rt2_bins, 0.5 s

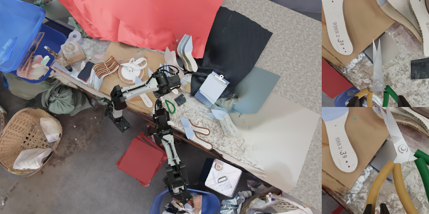R 246 133 117, 37 58 -73, 85 -53 0, 9. L 320 206 179, 1 9 -100, 96 -28 -1, 40. Camera 75 -70 1344, 15 17 -97, 74 -67 0

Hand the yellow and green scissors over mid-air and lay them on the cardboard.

0 128 128 128 128 128 128 255 129 128 122 127 127 128 147
